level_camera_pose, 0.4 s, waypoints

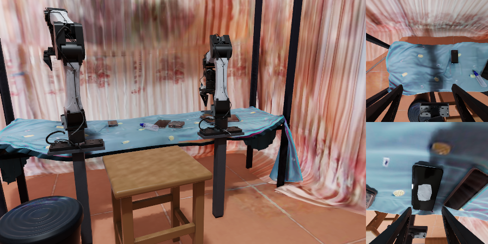R 160 269 1490, 1 100 0, 91 -1 41, 59. L -562 51 1233, -17 87 45, 94 2 33, 95. Camera 367, 0 25 97, 100 0 0
R540567622501600500591499541059 L359513558483587545594502533095

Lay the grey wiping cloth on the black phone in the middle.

R540562620501600497591500541060
